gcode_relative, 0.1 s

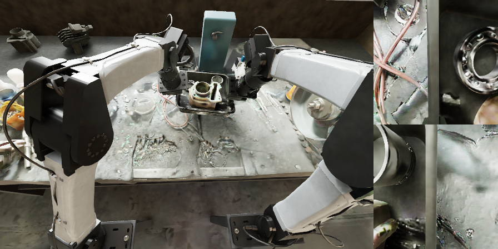R 428 -198 92, 35 15 -93, -3 -99 -17, 7. L 460 4 88, 31 -18 -93, -2 -98 18, 8. Camera 51 4 538, 50 -5 -86, -5 -100 3

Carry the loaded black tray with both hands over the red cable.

T1 G91 G1 X-2.6 Y14.5 Z1.2 A0.1 B0.1 C0.0 S0.0
T2 G91 G1 X-2.3 Y15.0 Z1.8 A0.2 B-0.1 C0.0 S0.0
